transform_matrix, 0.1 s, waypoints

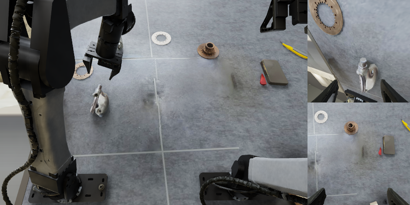R 276 -281 311, 47 -1 -88, -3 -100 0, 93. L 338 175 87, -16 38 -91, -10 -92 -37, 67. Camera -43 9 554, 50 -2 -87, -1 -100 1
right matrix: 0.884 -0.027 0.467 0.276 -0.023 -1.000 -0.013 -0.281 0.467 0.001 -0.884 0.311; gripper: 0.093
left matrix: 0.982 -0.097 -0.162 0.338 -0.028 -0.924 0.382 0.175 -0.186 -0.371 -0.910 0.087; gripper: 0.067

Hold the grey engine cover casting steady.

right matrix: 0.884 -0.027 0.466 0.276 -0.023 -1.000 -0.013 -0.281 0.467 0.001 -0.885 0.311
left matrix: 0.982 -0.091 -0.163 0.333 -0.023 -0.925 0.380 0.181 -0.185 -0.369 -0.911 0.066; gripper: 0.054
